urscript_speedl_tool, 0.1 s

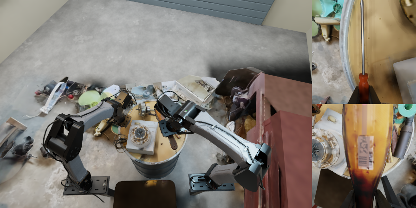R 42 728 306, -18 96 20, 93 10 34, 31. L -198 893 418, 1 99 14, 90 5 -43, 13. Camera 925, -1 86 52, 100 2 0

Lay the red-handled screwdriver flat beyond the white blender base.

speedl(in_tool([0.001, -0.021, -0.006, 0.00, 0.00, 0.00]), a=5) # right
rq_move(255) # right
speedl(in_tool([-0.001, 0.003, 0.021, 0.00, 0.00, 0.00]), a=5) # left
rq_move(255) # left
